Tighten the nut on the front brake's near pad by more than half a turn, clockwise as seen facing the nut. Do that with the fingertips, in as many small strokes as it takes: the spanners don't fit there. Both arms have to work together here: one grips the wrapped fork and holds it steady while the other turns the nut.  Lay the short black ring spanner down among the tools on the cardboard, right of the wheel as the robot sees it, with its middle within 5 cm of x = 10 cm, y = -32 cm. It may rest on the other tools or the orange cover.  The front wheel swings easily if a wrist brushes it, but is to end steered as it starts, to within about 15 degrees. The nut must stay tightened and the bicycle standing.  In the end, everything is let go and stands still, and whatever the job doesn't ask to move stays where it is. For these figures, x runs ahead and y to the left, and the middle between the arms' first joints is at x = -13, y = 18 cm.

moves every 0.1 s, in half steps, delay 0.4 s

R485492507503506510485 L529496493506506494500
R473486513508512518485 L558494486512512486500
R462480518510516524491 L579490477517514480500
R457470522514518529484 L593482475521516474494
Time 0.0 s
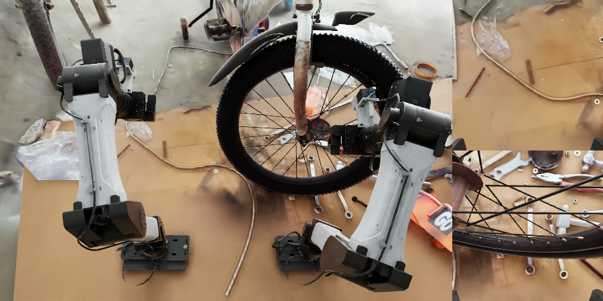C558 R576634340502589546600500496095 L439634364502588548600499497095

R455464523517520532484 L595478476524516471494
R457464524515522533491 L595482480523516472500
R457464522515522533484 L593482483522516470500
R457460524513524536484 L596480484522516470500
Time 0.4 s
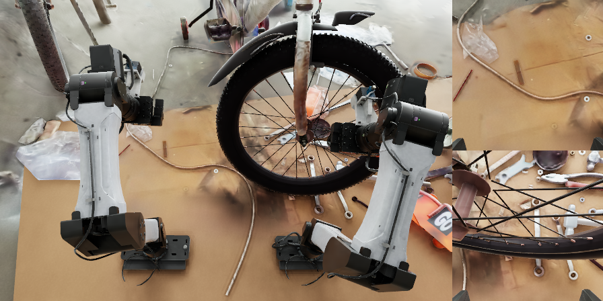C558 R572633342498588548599507491073 L448634361510585552599494490093

R461460523513524534491 L592478485522514470500
R463458522513524534484 L591476484522514470494
R463458522513522536485 L590474486523512467493
R465458522513522534492 L586476487522512470500
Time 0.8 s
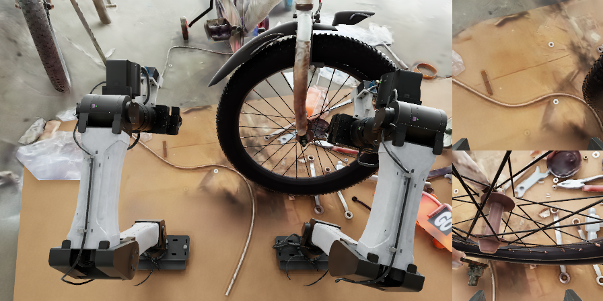C558 R566629345491584553596522482050 L462634357525577559597485479090

R467456523513522534490 L584474488522510470500
R467454523513522536490 L583472490524508471500
R471454522513522534495 L580470494524508471500
R471450522513522534500 L580468494524506471494
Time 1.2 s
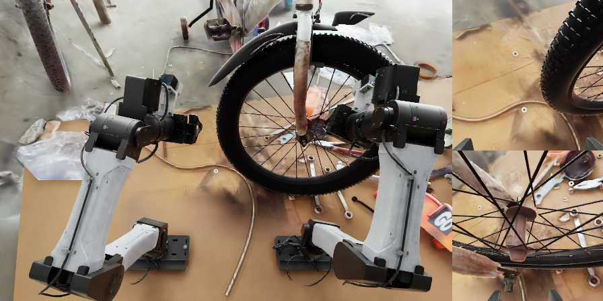C558 R561624348485580559589536473035 L477633353541567561591475466083

R474448523515522533500 L580464495526506469494
R476448522515522533500 L578466494526506469500
R478446522515522535500 L578464496526506469500
R478442522515522535500 L580458495527506466500
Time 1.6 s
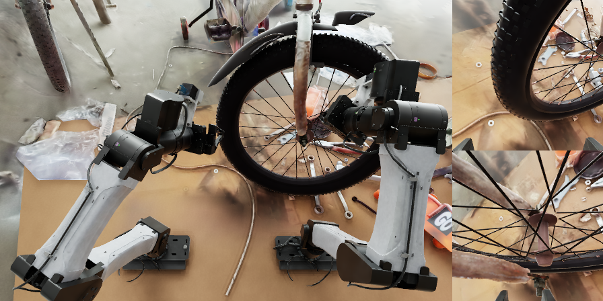C558 R558620350481575563581549467026 L490632349553558561584469456082

R480442523515520533500 L577456497527506466500
R481438525515522535500 L578458500528508464493
R483434526517524539500 L581456504530510461493
R486442521514520531500 L565460507525508467500
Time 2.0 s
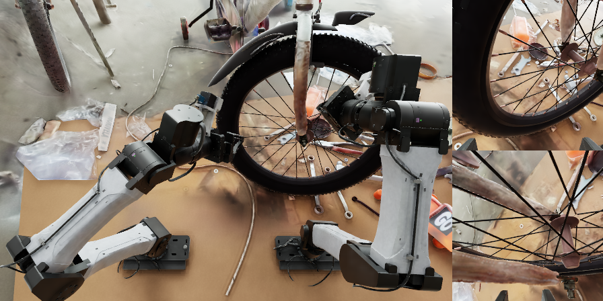C558 R554613353477568570567563460026 L505631345566544561575464444078

R490440520517520532500 L569456512522508470500
R491440518516518531500 L569456518519506473500
R493442517516518531500 L571460517517506476500
R494450513513512521500 L548466512515504481500
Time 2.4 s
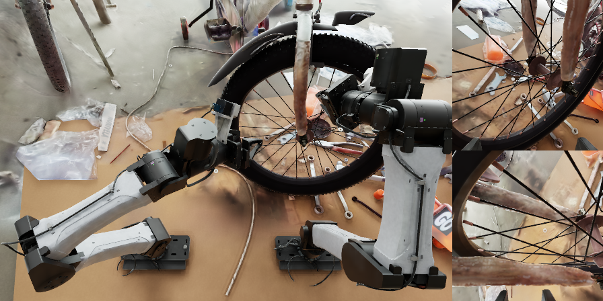C558 R552606356474560576551575458026 L517631343575529559566462435072

R495456512512510519500 L536470514513504481493
R497460511511510515500 L528472516514504483493
R497462511513510515500 L531478518512506486500
R497462509512508513500 L530486514511506488500
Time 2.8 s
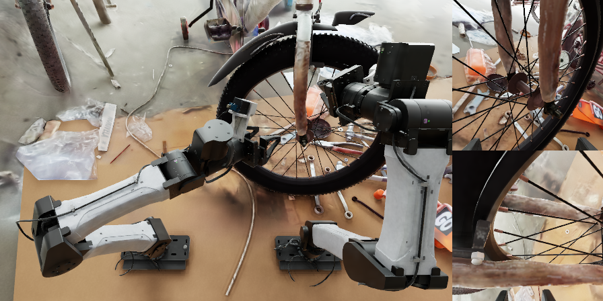C558 R551601358473554580539582458026 L527629346579521558561460432072

R499464509512508511500 L524484509510506491500
R500464506511506509500 L519484508510506491500
R500466506511506509500 L517484507508506491500
R500468506511506509500 L517484507508506491500
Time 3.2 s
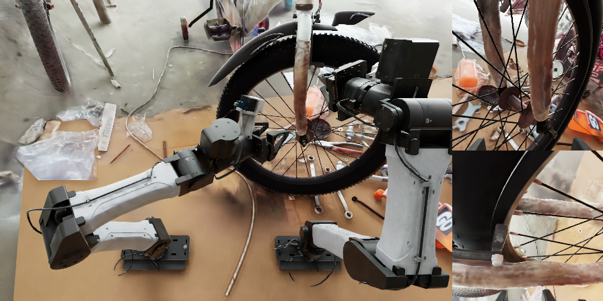C558 R550598359473550582529586458026 L533628349580514558558460429066

R500470506511506507500 L519486507508506493500
R499472504510504505500 L514486504508506493500
R499474503509502503500 L509484501506506494500
R499476503509502501500 L504482499506504494500
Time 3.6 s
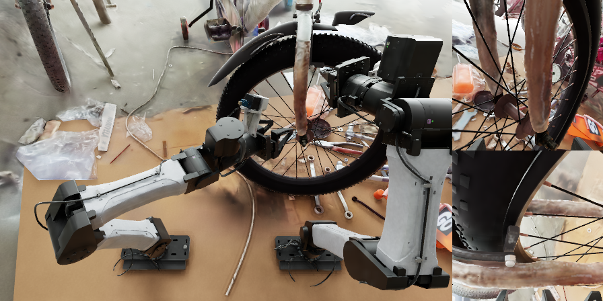C558 R550596360473547584525588459026 L535628351581512557557459428066

R499478503509500501500 L503484497507504496500
R499480503509500501500 L503486497505504496500
R499480503508500499500 L503488497505504496500
R499482503506500500500 L504490499
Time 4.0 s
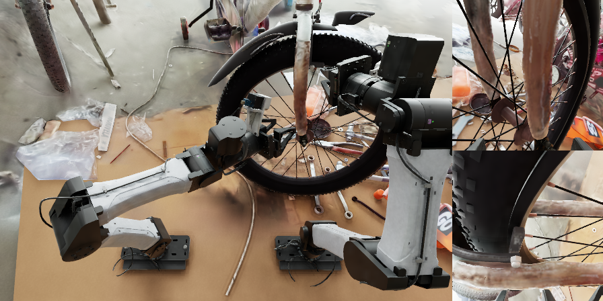C558 R550594360473546585522589459026 L537628352582510557555459427066

R500486500 L502494499
R501494502
hold
hold
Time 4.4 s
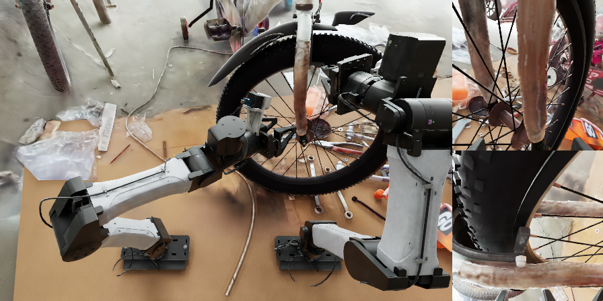C558 R550593361473544586522589461026 L537627351583508556554460426066

L500504500
L500504500
hold
hold
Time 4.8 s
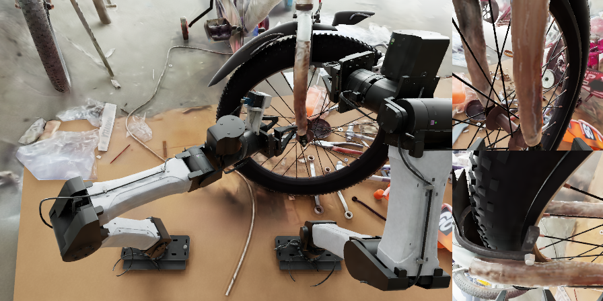C558 R550592361473542586522590462026 L537626351583506555553460425066

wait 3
R498508507499502503500 L516506510499500503494
R494512514499502504500 L529508518499500503494
R492518521498504507500 L539504523501500502490
R490518522498504507500 L538482521503500497493
R493512519500504506500 L531462518506500492500
R496506514 L520454510507498489500
R497506511 L516460510507498489494
R497508509499502504500 L516466510506498492494
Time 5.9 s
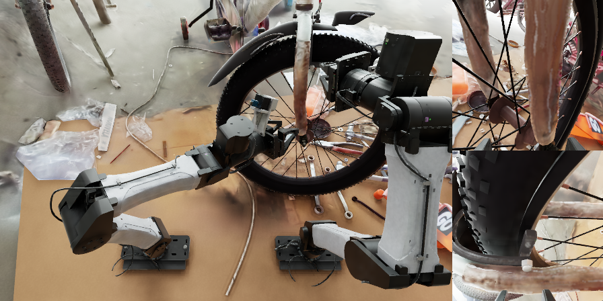C558 R549594363473543586519590461026 L542633354583513555555461426054

R495510510 L518468511506498492500
R495510510 L518468511504498492500
R495512510 L518468511506498492500
R495512512499502503500 L518468511504498492500
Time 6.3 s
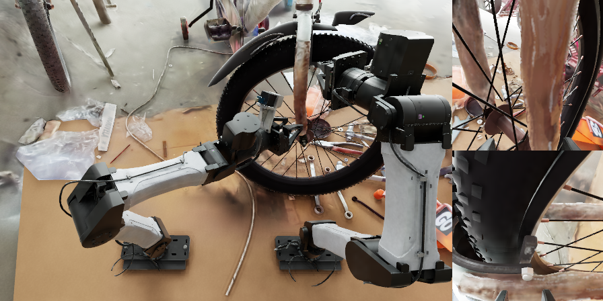C558 R548594365473542587517591461026 L544632356583512555555461426050

R497512509 L513472508504498492494
R498508507 L508470506505498494494
R497506505 L504472505505498494488
R497508503 L502472506505498494488
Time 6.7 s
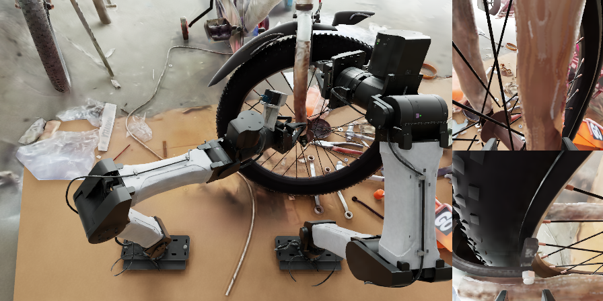C558 R548595366473542587516591461026 L547632358583511555554460426049

R497508503 L500474506503496495488
R499508503 L499476509503496495488
R499508503 L497478509503494497488
R498504501 L495482512503494497488
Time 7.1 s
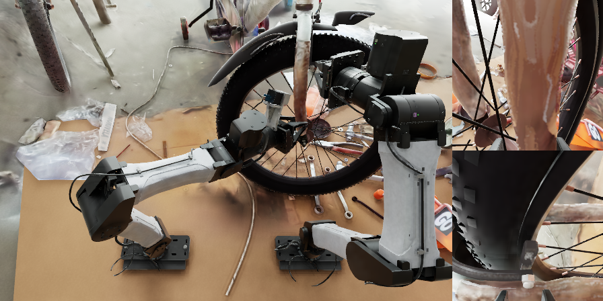C558 R548595366474542587515591461026 L549631357584510553553460425037

L495482512503494497488
L495482510503494495494
L495482510503494495494
L495482510503494495494
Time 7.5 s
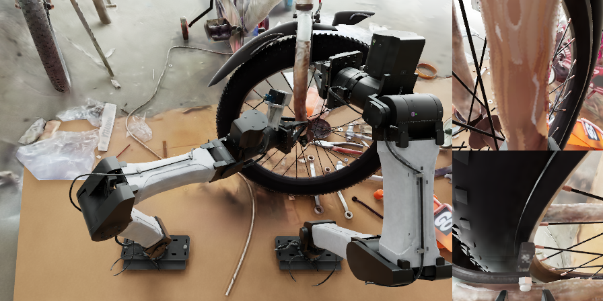C558 R548596367474542587515591460026 L549630356585510552552460424026

L495482510503494497504
L495482510503494497500
L497482509503494497500
L495482510505494494500
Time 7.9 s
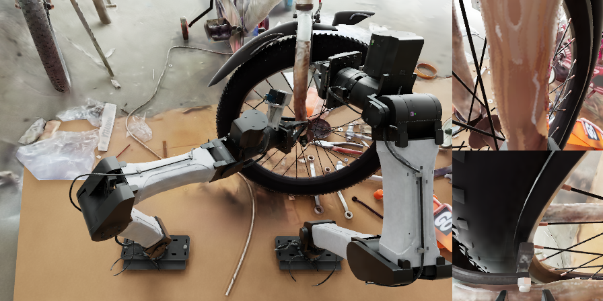C558 R548596367474542587515591460026 L549630356585510552552460424026

L495482510505494494500
L495482510505494494500
L495482510505494496500
L495482510505494496500
L495482510505494496500
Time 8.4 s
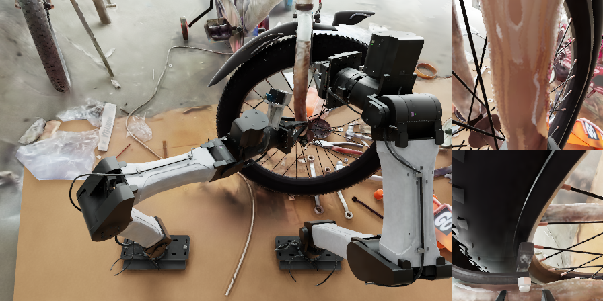C558 R547596367474542587515591460026 L549630356584511552552460425026

L495482510505494494500
L495482510505494496500
L495482510505494496500
R498504507 L495482510505494496500
R496508514499498498500 L495482510505494496500
R495508516 L495482510505494496500
R495506518 L495482510505494496500
R495506518 L495482510505494496500
R498506520 L495482510505494496500
R499506515501500497492 L495482510505494496500
R499504511501500497492 L495482510505494496500
R501502508501500497495 L495482510505494496500
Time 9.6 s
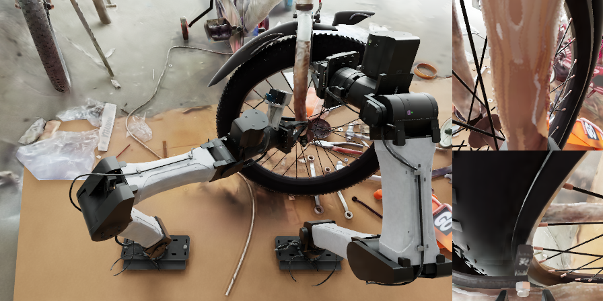C558 R547597368473542587515591460026 L549630356584511552552460425026

R499498504 L495482510505494496500
R499498504 L495482510505494496500
R499500504 L495482510505494496500
R499500504500500500482 L495482510505494496500
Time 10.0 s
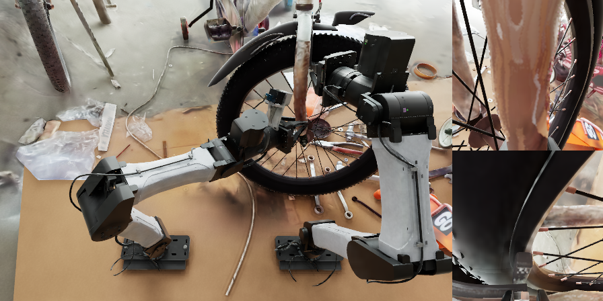C558 R547598370473542587516590460018 L549630356584511552552460425026

R501500504499500503482 L495482510505494496500
R501502502488516533491 L495482510505494496500
R501502502479530565491 L495482510505494496500
R501502502471544593490 L495482510505494496500
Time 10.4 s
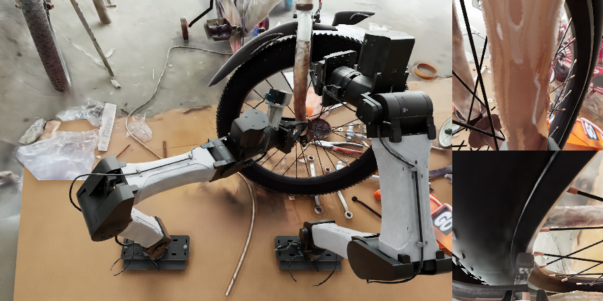C558 R546597370474542587516591461010 L549630356584511552552460425026

R501502502466552610490 L495482510505494496500
R501502502473540586490 L495482510505494496500
R501502502481528559490 L495482510505494496500
R499502503487518540514 L495482510505494496500
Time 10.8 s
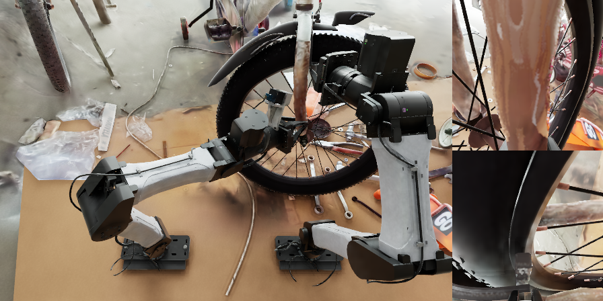C558 R546597370474542587501590457011 L549630356584511552552460425026

R499502503490514528507 L495482510505494496500
R498500501494508521505 L495482510505494496500
R495502497495502510500 L495482510505494496500
R494498495498500507500 L495482510505494496500
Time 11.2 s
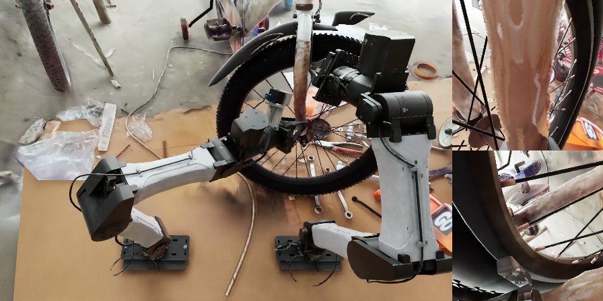C558 R547597370474542587467581451011 L549630356584511552552460425026

R492498494 L495482510505494496500
R494498495 L495482510505494496500
R497496490502494493500 L495482510505494496500
R497494484505490484500 L495482510505494496500
